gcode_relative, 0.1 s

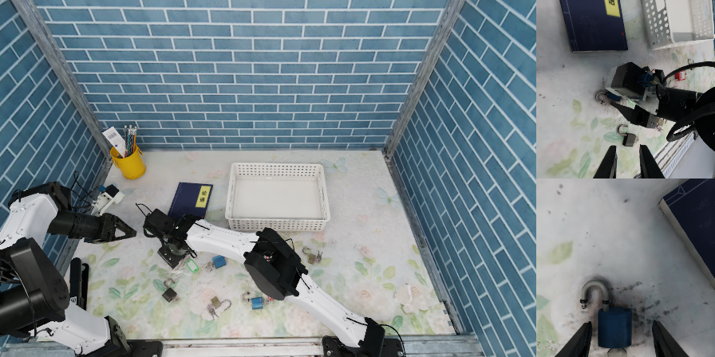R 288 214 19, 27 30 -91, 76 -65 1, 58. L 269 311 163, 22 -65 -73, -23 -76 61, 21. Camera -130 -51 868, 64 -2 -77, -1 -100 1

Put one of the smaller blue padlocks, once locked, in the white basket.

T1 G91 G1 X0.0 Y0.0 Z0.0 A0.0 B0.0 C0.0 S57.8
T2 G91 G1 X0.0 Y0.0 Z0.0 A0.0 B0.0 C0.0 S21.4
